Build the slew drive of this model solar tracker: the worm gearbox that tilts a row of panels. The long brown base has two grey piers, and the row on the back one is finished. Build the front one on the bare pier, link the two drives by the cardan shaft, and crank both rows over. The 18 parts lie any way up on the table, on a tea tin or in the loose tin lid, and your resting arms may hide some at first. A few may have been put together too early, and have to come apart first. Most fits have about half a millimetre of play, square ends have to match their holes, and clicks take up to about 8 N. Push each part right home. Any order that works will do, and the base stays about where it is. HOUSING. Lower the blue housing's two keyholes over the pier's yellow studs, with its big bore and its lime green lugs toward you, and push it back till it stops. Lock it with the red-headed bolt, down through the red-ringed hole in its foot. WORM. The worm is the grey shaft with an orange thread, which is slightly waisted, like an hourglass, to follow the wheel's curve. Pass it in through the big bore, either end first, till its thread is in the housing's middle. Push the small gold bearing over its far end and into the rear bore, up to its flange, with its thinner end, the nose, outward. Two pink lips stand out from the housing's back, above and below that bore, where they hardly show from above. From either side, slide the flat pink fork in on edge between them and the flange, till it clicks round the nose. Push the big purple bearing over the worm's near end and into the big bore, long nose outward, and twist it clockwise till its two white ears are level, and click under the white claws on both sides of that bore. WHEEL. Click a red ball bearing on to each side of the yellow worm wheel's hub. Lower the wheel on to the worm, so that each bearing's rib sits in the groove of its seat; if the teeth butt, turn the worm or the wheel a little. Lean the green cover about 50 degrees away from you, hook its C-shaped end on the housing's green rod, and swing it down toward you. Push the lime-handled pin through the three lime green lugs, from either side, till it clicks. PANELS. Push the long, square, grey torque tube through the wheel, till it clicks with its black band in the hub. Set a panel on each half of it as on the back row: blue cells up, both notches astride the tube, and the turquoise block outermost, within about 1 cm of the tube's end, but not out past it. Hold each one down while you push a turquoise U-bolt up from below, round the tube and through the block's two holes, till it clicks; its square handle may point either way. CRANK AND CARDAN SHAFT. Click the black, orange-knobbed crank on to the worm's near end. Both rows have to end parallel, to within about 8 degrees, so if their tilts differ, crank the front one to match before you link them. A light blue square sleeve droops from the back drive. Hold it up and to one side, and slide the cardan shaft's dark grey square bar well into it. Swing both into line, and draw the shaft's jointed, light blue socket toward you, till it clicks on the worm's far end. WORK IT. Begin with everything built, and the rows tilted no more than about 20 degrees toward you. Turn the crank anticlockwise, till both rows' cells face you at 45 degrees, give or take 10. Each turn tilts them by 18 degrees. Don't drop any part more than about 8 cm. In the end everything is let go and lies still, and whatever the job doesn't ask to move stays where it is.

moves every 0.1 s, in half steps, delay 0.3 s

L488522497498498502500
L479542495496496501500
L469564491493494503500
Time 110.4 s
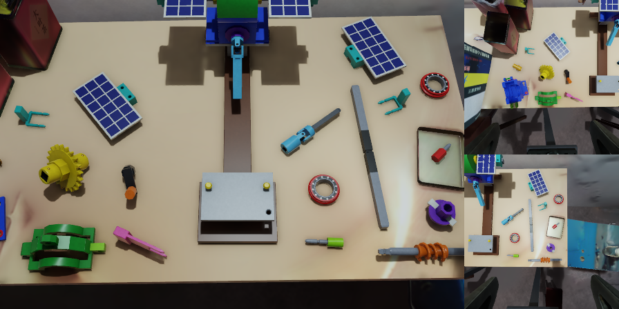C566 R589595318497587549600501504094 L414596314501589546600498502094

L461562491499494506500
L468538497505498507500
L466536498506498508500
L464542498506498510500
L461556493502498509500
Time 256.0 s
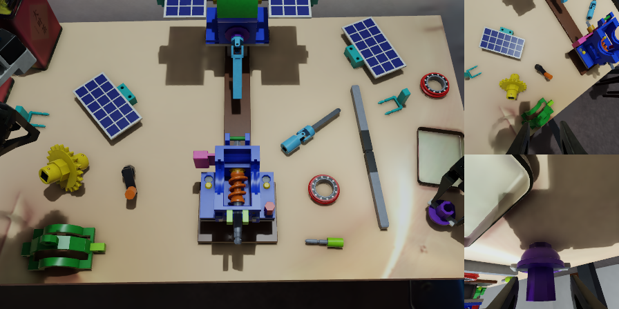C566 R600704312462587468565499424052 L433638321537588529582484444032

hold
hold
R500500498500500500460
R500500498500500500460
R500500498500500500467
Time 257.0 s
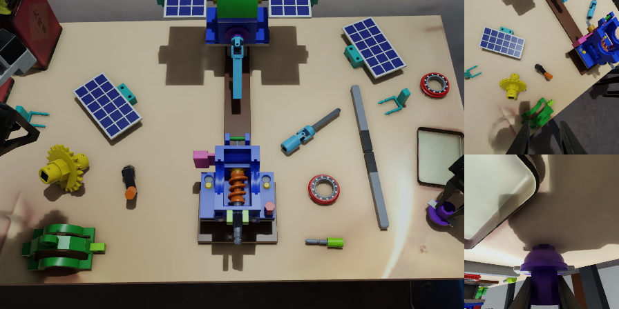C566 R599705313462587469564500423025 L433638321537588529582484444032

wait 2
R500484500
R500470500
R502446502
R505422507
R517396535511500496490
R526382557520500494490
R536372578528500494490
R543364592534500493490
R543356592539498492490
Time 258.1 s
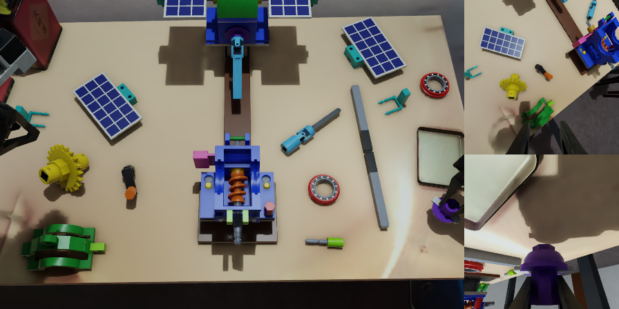C566 R600698313462587470564501423025 L433638321537588529582484444032

R542348585539498492490
R540342577539498490490
R539338570541498491490
R518334564538494486490
R497332559535490481490
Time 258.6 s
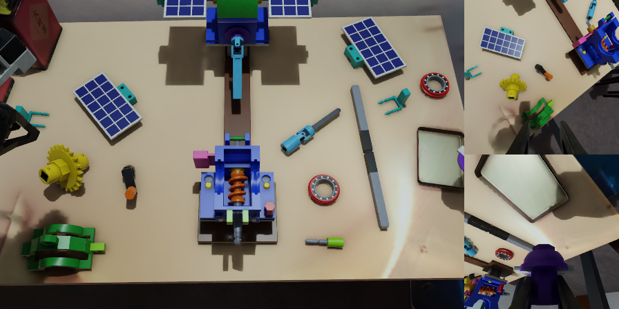C566 R606678330467594488564513425025 L433638321537588529582484444032

R465358545523486479490
R441384536514486476490
R429408525504486472490
R460432513503494476490
R468440507502496472490
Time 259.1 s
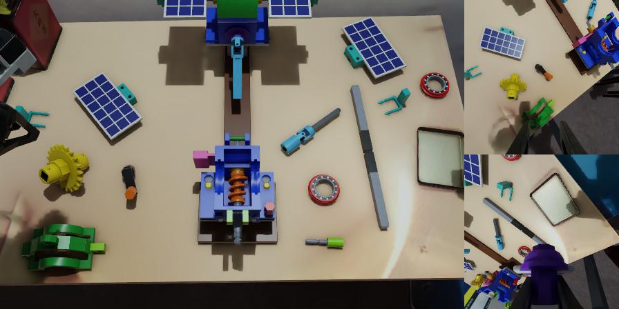C566 R606655341474597505569522431025 L433638321537588529582484444032

R462444506503498468490
R447442507502494464490
R459442509507496471490
R460446505507496469490
R463452502508498465490
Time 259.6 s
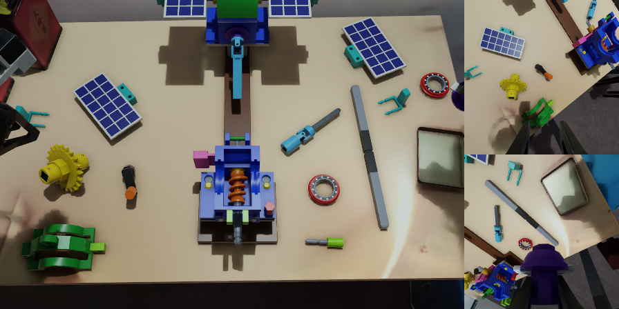C566 R591651342484599497577510437025 L433638321537588529582484444032

R453454500507494459490
R463454502509494467490
R462458497510494465490
R464462494510496463490
R459466491511494459490
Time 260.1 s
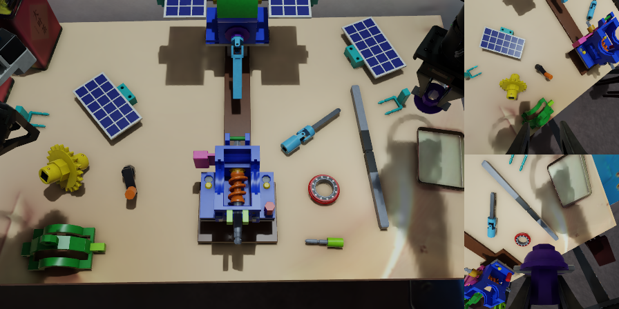C566 R575651341499600491583496444025 L433638321537588529582484444032

R446470484512490458490
R446476477514490456490
R462480479514492456490
R465482476516492455490
R464482478521490453490
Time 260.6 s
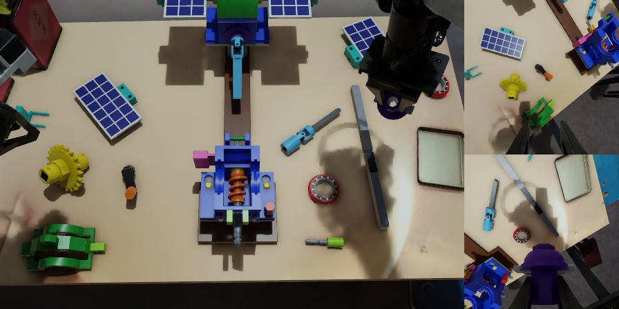C566 R561650337517598493586482451025 L433638321537588529582484444032

R471484481519490459490
R468484478522488458490
R466486480526486457490
R479488485523488460490
R471490481525484461490
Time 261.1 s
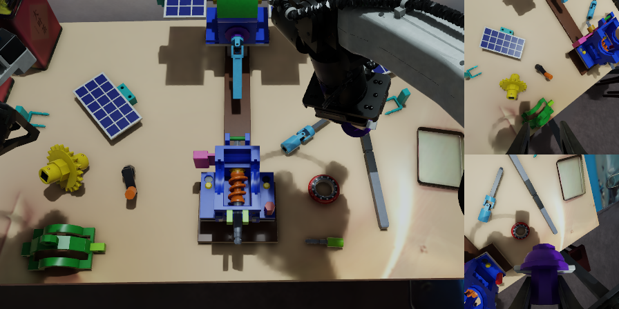C566 R547651330536593501586468459025 L433638321537588529582484444032

R468486480531482462490
R478484487528486465490
R469482483532482468490
R465482482536480467490
R478480489531482470490
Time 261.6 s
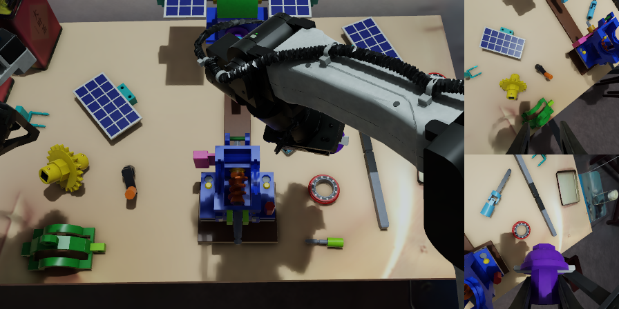C566 R536653322550585516584458465025 L433638321537588529582484444032

R469480483535478473490
R464480479539476474490
R474478488534480477490
R465480484538476478490
R462480479540472478490
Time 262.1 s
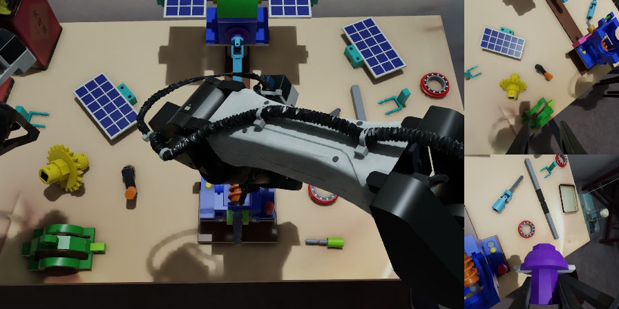C566 R526654314556576533583452471025 L433638321537588529582484444032

R470478487535476479490
R462480477537472482490
R459480474538470484490
R465478482536472486490
R461484475536470486490
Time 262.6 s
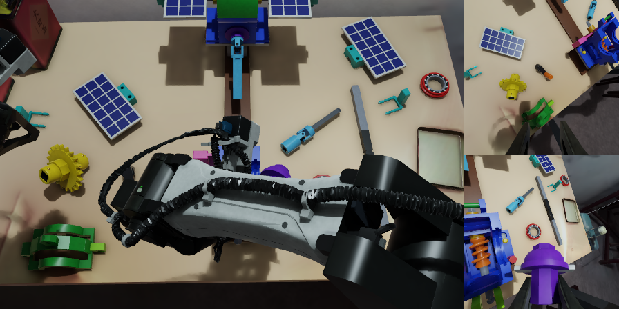C566 R516656306554566552583450476025 L433638321537588529582484444032

R458488470538468486490
R463488475536470488490
R462496467534468487490
R461500464533466489490
R461506464533466489490
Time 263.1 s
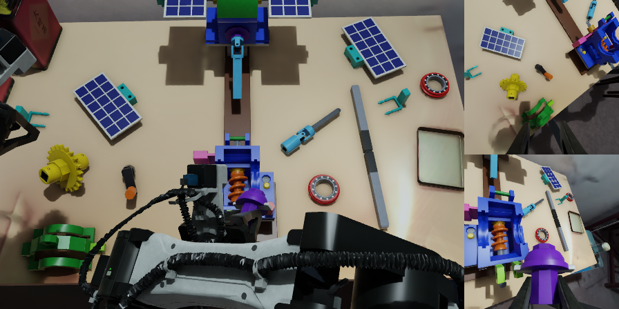C566 R508659296547555569584449483025 L433638321537588529582484444032

R467522466528468486490
R472534471524472483490
R476538478520476484490
R483546484516480483490
R484548488514484485490
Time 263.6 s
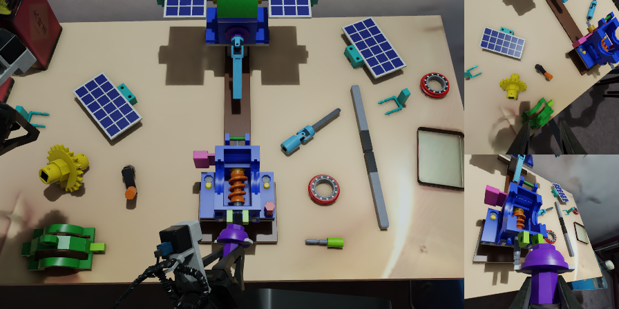C566 R502666285537544582583445492025 L433638321537588529582484444032

R483546492511486488490
R484544496510488490490
R485536501508488492490
R483532502508488494490
R483526502507488495490
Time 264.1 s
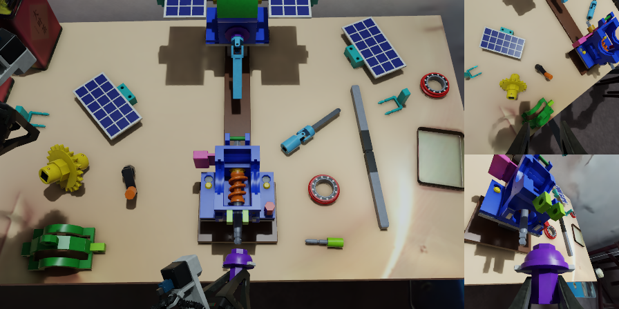C566 R505681280538536585574433495025 L433638321537588529582484444032

R479512503507488497490
R477506509506488499490
R477502513506490499490
R480502518507488497490
R481504520508488494490
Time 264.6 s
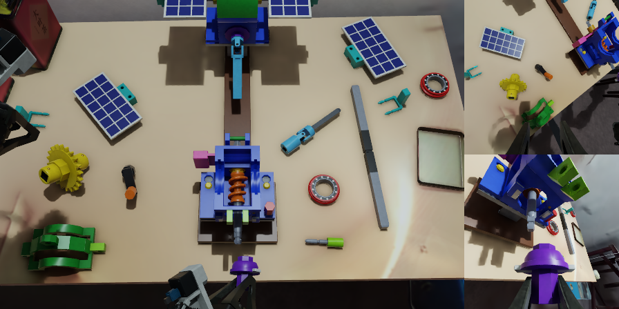C566 R508689279539533586570429496025 L433638321537588529582484444032

R481502520508488494490
R483500523508488494490
R480498524507488495490
R478492524507488495490
R479490522507490495490
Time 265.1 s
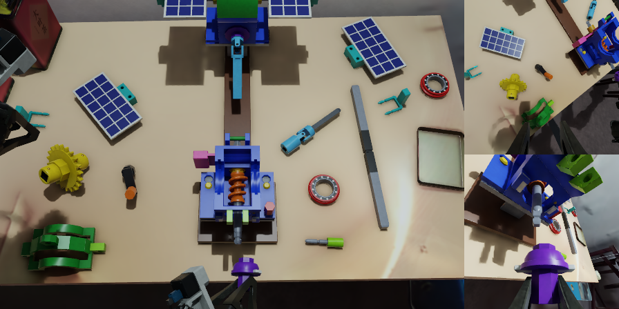C566 R508692280539533586569428497025 L433638321537588529582484444032

R481488520507490495490
R480486518507490495490
R480486518507490497490
R480486518509490498490
R482486516507492497490
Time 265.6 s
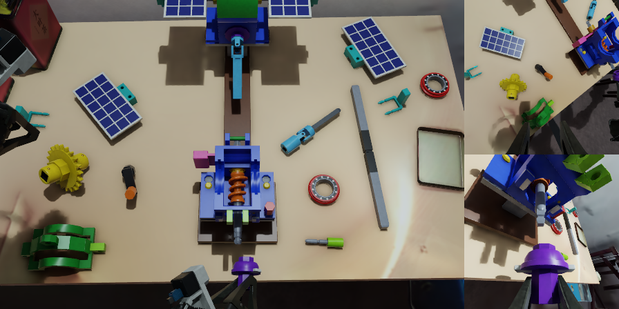C566 R508693280538533586569427498025 L433638321537588529582484444032

R485488511507492497490
R492490506505494497490
R498492502
R502496500
R502496498
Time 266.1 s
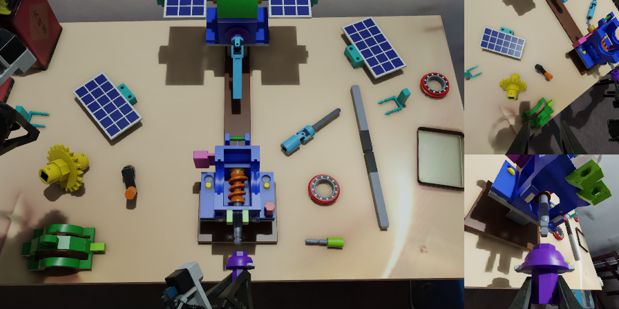C566 R505692282535531588569428498025 L433638321537588529582484444032

hold
hold
hold
hold
hold
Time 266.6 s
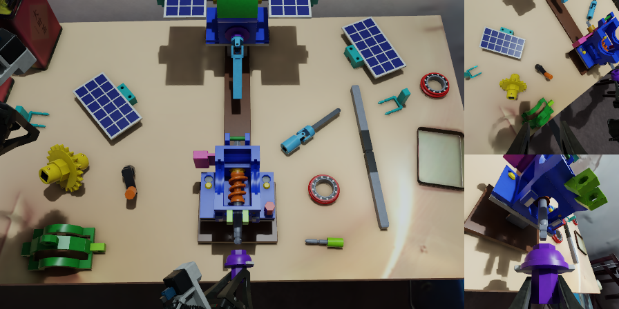C566 R505691283534529589568427498025 L433638321537588529582484444032

R500500502
R496500507
R497498512
R496498516
R496498516
R495500513
R494500509
R494500507
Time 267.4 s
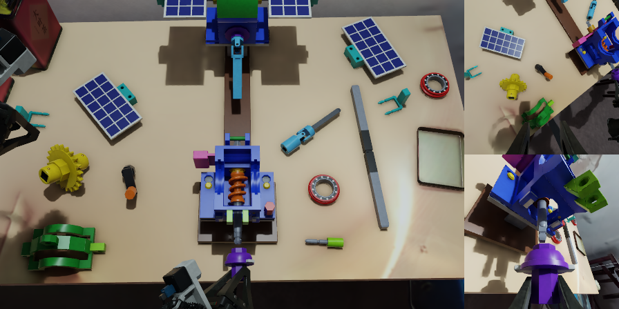C566 R506691284535529589567426498025 L433638321537588529582484444032

R494500507
R494500507
R494502507501500506490
R495500505
R497500503
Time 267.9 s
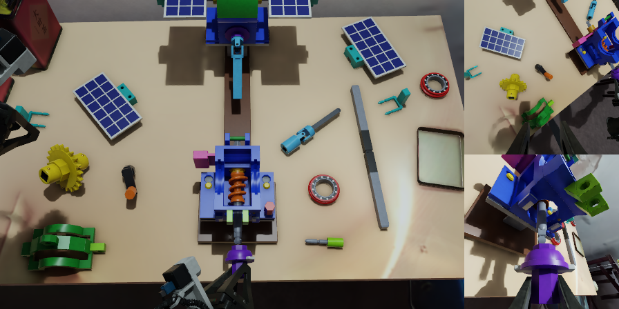C566 R506691285535529589566425498025 L433638321537588529582484444032

hold
hold
R500496502
R500494502
R500494502
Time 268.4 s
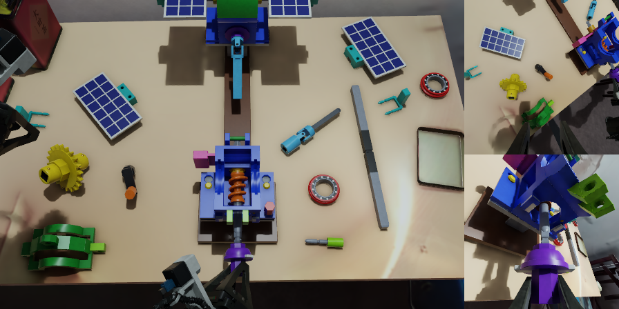C566 R505692286535529589568426498025 L433638321537588529582484444032

R499494504
R497494503
R495494505
R495494505
R496494509
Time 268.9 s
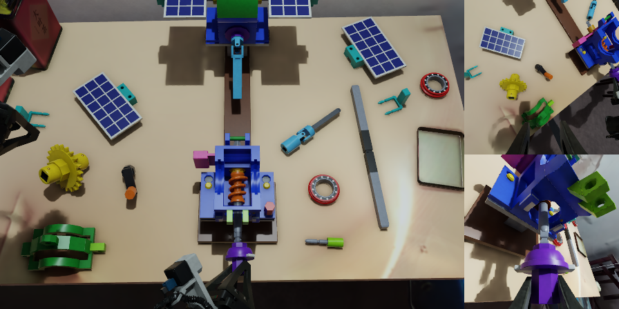C566 R506692286535529589567426498025 L433638321537588529582484444032

R495494511
R495494511
R496496509
R497498505
R496498501
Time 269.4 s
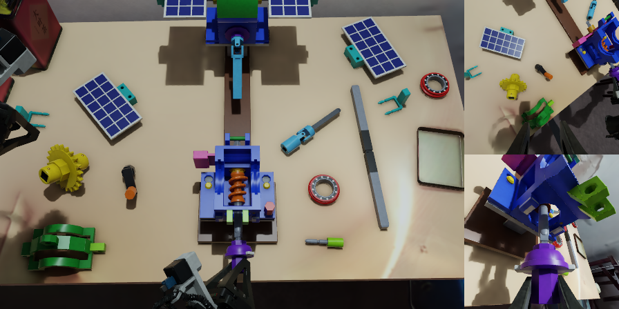C566 R505692287534528589567425498025 L433638321537588529582484444032

R496498499
hold
hold
hold
hold
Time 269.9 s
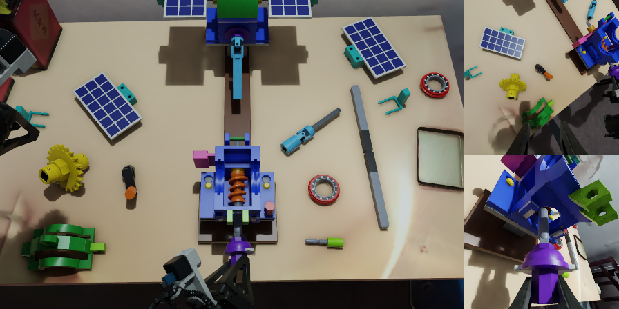C566 R505691288534528590567426498025 L433638321537588529582484444032

R501496504
R502492511496502499490
R502490511
R498490508494500501490
R497492503
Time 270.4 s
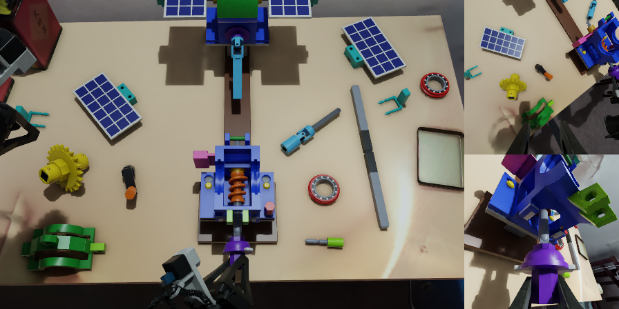C566 R505691289534529589568426498025 L433638321537588529582484444032

R498494502494500499490
hold
hold
R502504500
hold
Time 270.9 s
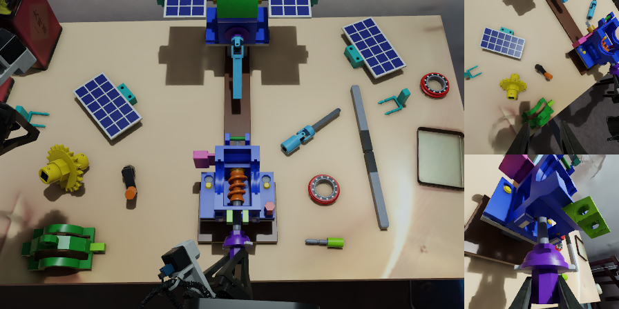C566 R505688290534531589568427500025 L433638321537588529582484444032

hold
R500502500
hold
R500500502
hold
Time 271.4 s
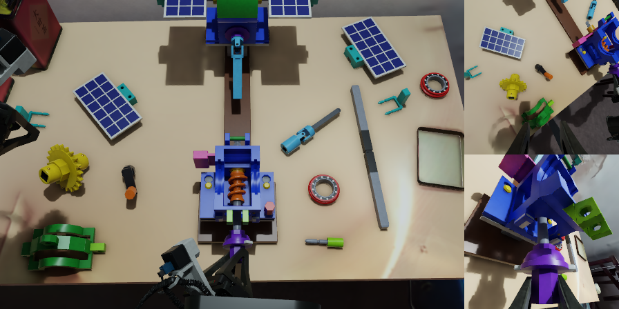C566 R505689290535532588567426500025 L433638321537588529582484444032

hold
R499500504
R499500504
R499500506
R499498506
R498498508
R500498510
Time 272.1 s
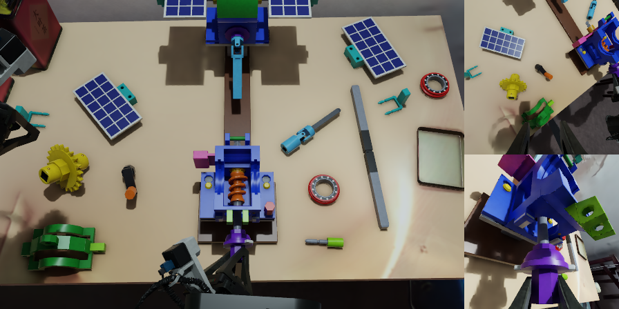C566 R505689291535533588567426500025 L433638321537588529582484444032

R500498516
R499498520
R500498527
R499498531
R497496532504494499490
